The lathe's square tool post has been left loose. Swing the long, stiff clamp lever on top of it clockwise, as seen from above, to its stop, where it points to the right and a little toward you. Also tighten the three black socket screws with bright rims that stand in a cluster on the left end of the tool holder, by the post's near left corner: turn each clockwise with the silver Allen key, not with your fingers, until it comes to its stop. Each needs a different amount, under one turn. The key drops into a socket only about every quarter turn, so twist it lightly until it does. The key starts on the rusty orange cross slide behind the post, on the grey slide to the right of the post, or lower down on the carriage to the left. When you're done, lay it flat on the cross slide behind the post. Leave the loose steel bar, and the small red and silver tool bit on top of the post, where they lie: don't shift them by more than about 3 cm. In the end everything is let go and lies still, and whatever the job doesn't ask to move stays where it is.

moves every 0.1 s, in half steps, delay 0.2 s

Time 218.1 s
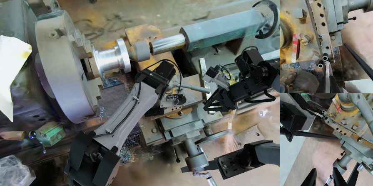C566 R564654309432571484545559567029 L519670312508600505511504401007

L506472505509480502494
L506474505509480502494
L506474505509480502494
L506474505509480502494
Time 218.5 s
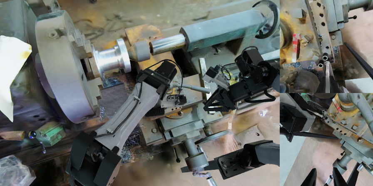C566 R564654309432571484545559567029 L519670312507600505511504401007

L506476505510480501494
L506482505508482499494
L507484519512484495494
L511482536518488492494
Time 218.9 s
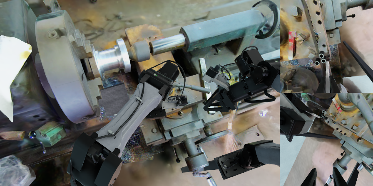C566 R564654309432571484545559567029 L518669307503600501514501401007

L511482539519492490494
L512484537519496490494
L514484536518498492494
L513486530515500492494
